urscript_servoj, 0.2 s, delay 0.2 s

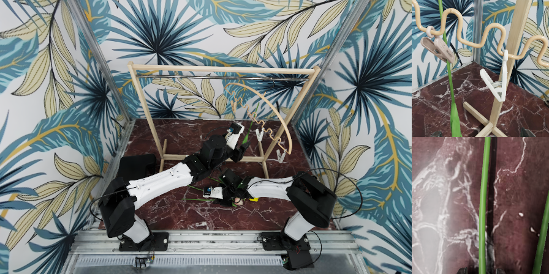R joints 50 96 43 -11 -20 -36, 176 -6 19, -1 53 -85, 100 1 -1, 21. L joints -55 90 71 10 -6 -5, 313 -102 329, 64 -75 -17, -74 -66 8, 57. Camera -106 59 879, 62 -2 -78, -1 -100 2
servoj([0.8704, 1.6694, 0.7436, -0.1907, -0.3498, -0.6292]) # right
rq_move(197) # right
servoj([-0.9516, 1.5625, 1.2466, 0.1678, -0.1028, -0.0905]) # left
rq_move(97) # left

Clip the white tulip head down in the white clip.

servoj([0.8872, 1.7140, 0.7568, -0.1573, -0.3446, -0.6143]) # right
rq_move(198) # right
rq_move(96) # left
